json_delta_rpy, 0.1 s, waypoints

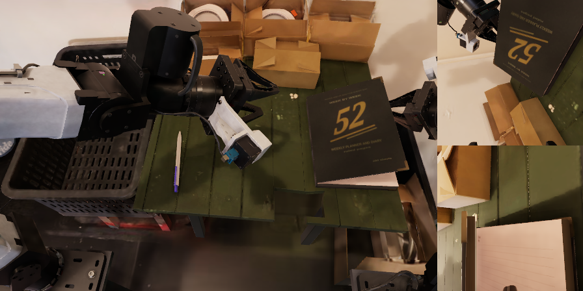R 338 -289 60, 51 64 -57, -2 -65 -76, 0. L 248 -42 177, 34 -83 -44, -17 40 -90, 48. Camera -65 -11 550, 52 7 -85, 8 -100 -4

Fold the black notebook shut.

{"right": {"position": {"x": -10.5, "y": -14.2, "z": -12.0}, "rotation": {"roll": 0.2, "pitch": 0.9, "yaw": 0.7}}, "left": {"position": {"x": -6.1, "y": 6.2, "z": 4.4}, "rotation": {"roll": -0.1, "pitch": -0.2, "yaw": -2.5}}}
